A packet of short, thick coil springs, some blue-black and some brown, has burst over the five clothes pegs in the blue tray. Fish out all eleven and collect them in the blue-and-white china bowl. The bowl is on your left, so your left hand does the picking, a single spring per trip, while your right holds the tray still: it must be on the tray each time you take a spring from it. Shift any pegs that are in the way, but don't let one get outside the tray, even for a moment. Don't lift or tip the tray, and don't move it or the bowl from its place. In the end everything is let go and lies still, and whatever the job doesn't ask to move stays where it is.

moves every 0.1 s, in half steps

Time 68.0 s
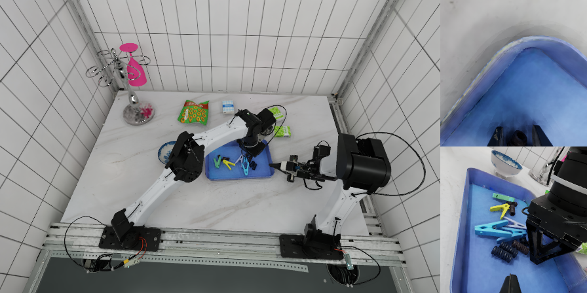C555 R549695364407518531521455587000 L534707383515598514569500428025

R504522500494504490500 L500498500500500500495
R504522500494504490500 L500498500500500500495
R504522500494504490500 L500498500500500500495
R504522500494504490500 L500498500500500500495
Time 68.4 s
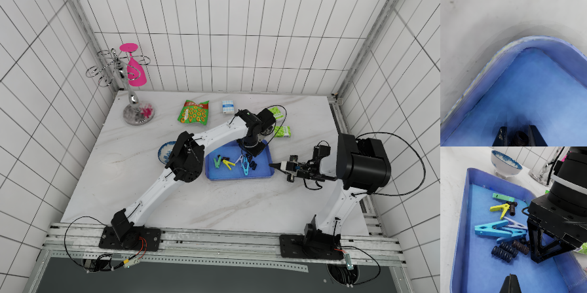C555 R549695364407518531521455587000 L534707383515598514569500428019

R504522500494504490500 L500498500500500500495
R504522500494504490500 L500498500500500500495
R504522500494504490500 L500500500500500500495
R504522500494504490500 L500500500500500500495
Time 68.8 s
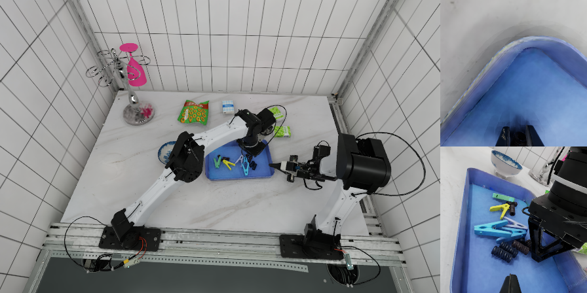C555 R549695364407518531521455587000 L534706383514598514569500428015

R504522500494504490500 L500500500500500500495
R504522500494504490500 L500500500500500500508
R504522500494504490500 L498486498
R504522500494504490500 L496472496
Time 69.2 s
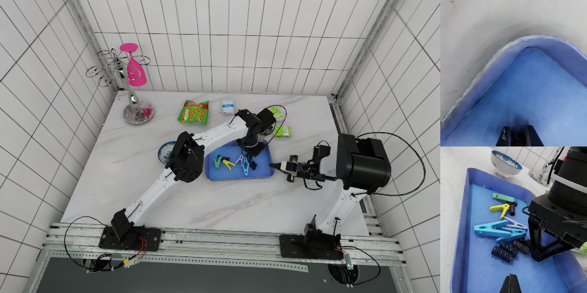C555 R549695364407518531521455587000 L534706383514598514569500428014

R504522500494504490500 L494460494
R504522500494504490500 L494452494
R504522500494504490500 L494460494
R504522500494504490500 L498464498
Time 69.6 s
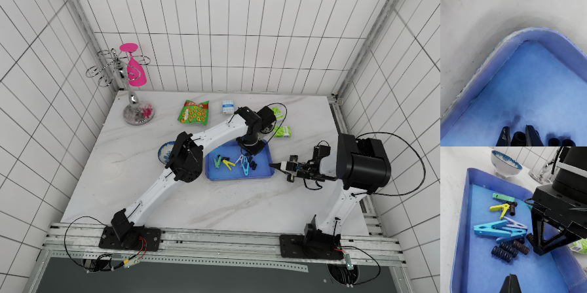C555 R549695364407518531521455587000 L533703382513598513569501428014

R504522500494504490500 L498470500
R504522500494504490500 L500470502
R504522500494504490500 L502472502504500496500
R504522500494504490500 L504472502504500496500
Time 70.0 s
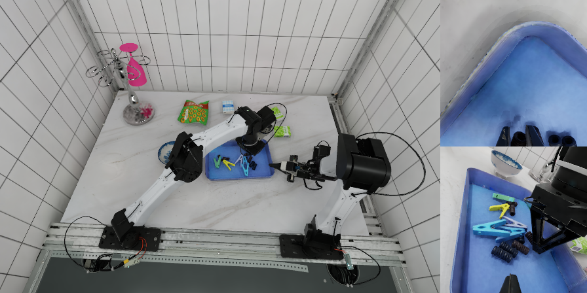C555 R549695364407518531521455587000 L532703382512598513569501428014

R504522500494504490500 L504474502504500496500
R504522500494504490500 L502474504504500496500
R504522500494504490500 L502474504504500494500
R504522500494504490500 L502474504504500496500
R504522500494504490500 L504480502
R504522500494504490500 L504494500
